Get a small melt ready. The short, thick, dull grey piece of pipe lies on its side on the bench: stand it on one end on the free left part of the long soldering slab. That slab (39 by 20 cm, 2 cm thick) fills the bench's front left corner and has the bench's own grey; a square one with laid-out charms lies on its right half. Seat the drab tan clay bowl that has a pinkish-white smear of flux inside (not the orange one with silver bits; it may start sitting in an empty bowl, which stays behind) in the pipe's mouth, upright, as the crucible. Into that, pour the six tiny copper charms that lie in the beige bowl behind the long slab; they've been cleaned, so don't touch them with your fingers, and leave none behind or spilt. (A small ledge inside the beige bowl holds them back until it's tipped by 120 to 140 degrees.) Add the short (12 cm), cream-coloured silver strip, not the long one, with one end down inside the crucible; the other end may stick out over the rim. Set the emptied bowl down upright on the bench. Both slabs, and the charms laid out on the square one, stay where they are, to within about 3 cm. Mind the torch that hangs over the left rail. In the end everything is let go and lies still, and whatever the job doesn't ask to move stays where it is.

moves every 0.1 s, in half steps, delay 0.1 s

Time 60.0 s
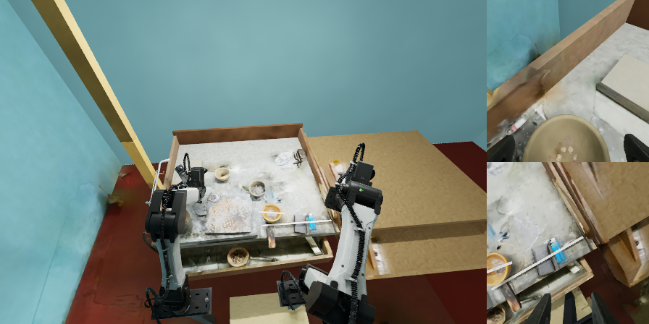C547 R584654344521587544590500456036 L420702408437549561570501571093

R498496498
R500496498
R500494498
R500494498
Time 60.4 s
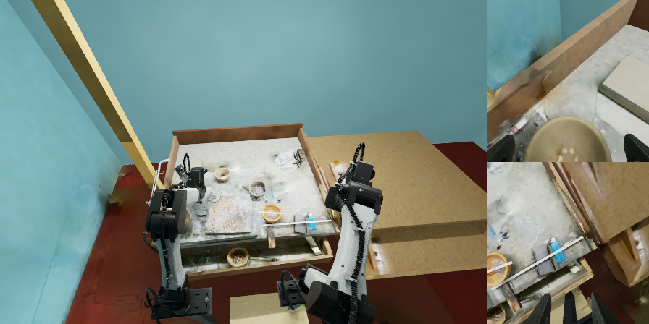C547 R584654344521587544590500456036 L420702408436548561569501572093

R500494498
R500496498
R500496498
R500496498
R500496498 L496526496
R500496498 L492552494
R500496498 L492558494
R500496498 L494544498
R498496498 L498514508
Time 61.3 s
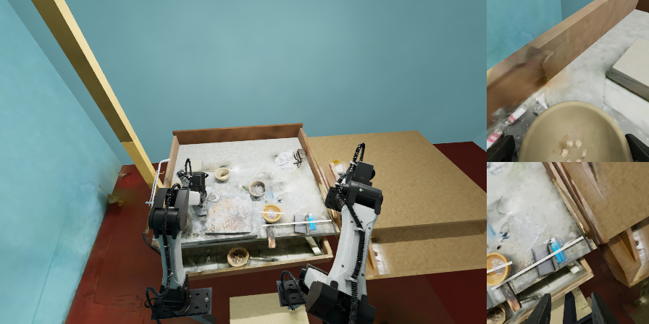C547 R584654344521587544590500456036 L419711406436549559569503572093

R498496498 L498500510506502498500
R500496498 L498498508
R500496498 L498500506
R500496498 L498500504500502498474
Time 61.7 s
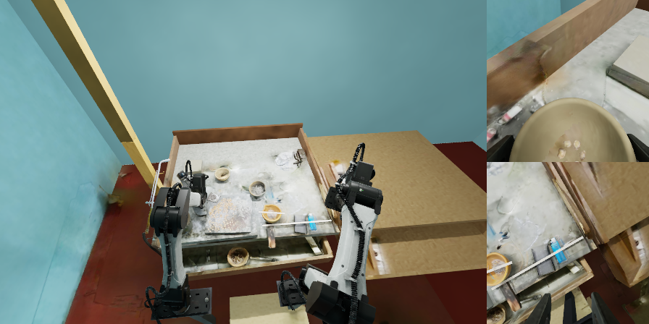C547 R584654344521587544590500456036 L419712407436548560569502572093

R500496498 L498502504500502498474
R500496498 L498502502500500498485
R500496498 L498500502500502498485
R500496498 L498500502500502498485
